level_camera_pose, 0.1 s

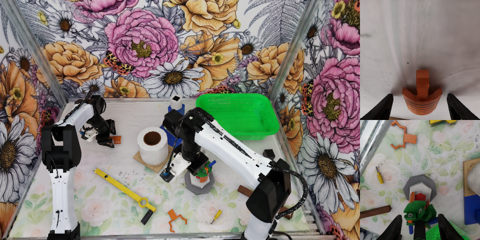R 34 681 362, -1 100 -2, -67 0 74, 49. L -319 860 611, 25 97 3, -9 -1 100, 73. Camera 876, 0 76 65, 100 0 0
R509670341499600498433500574049 L420715403525597503491499600073

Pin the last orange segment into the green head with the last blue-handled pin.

R509670341499600498433500574050 L420715403525597504491499600074
